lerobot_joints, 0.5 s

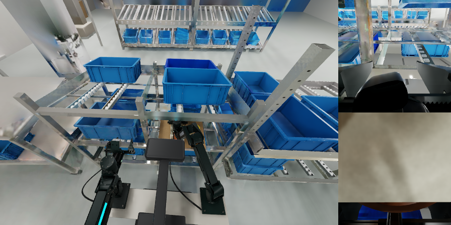R joints 23 158 89 52 23 6, 603 -72 47, 97 -1 -26, 1 100 0, 78. L joints 0 3 0 -3 1 -1, 245 255 259, 100 -3 -9, 3 100 -1, 84. Camera -113 -30 951, 65 3 -76, 5 -100 0
{"right_j1.pos": 22.9, "right_j2.pos": 157.9, "right_j3.pos": 89.2, "right_j4.pos": 52.1, "right_j5.pos": 23.5, "right_j6.pos": 5.8, "right_grip.pos": 93, "left_j1.pos": 0.3, "left_j2.pos": 3.0, "left_j3.pos": 0.0, "left_j4.pos": -2.5, "left_j5.pos": 1.3, "left_j6.pos": -0.5, "left_grip.pos": 100}

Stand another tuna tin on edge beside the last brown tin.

{"right_j1.pos": 22.2, "right_j2.pos": 155.8, "right_j3.pos": 93.5, "right_j4.pos": 38.2, "right_j5.pos": 22.0, "right_j6.pos": 7.9, "right_grip.pos": 28, "left_j1.pos": 0.3, "left_j2.pos": 3.0, "left_j3.pos": 0.0, "left_j4.pos": -2.5, "left_j5.pos": 1.3, "left_j6.pos": -0.5, "left_grip.pos": 100}
